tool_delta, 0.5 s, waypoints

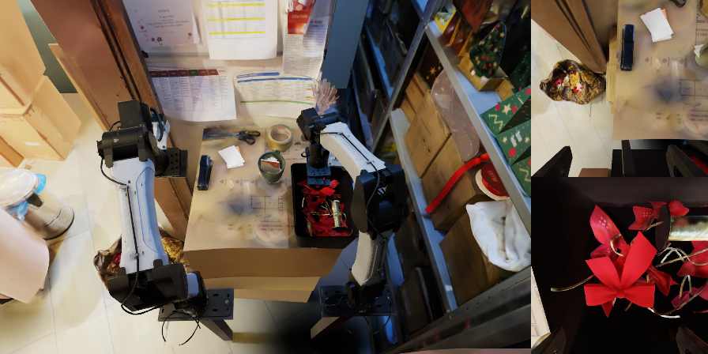R 163 788 528, 9 99 7, 0 7 -100, 89. L -246 619 437, -1 90 44, 100 0 3, 79. Camera 921, 0 83 55, 100 0 0

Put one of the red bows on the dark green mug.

R498501538501501500499 L499500501500499500501
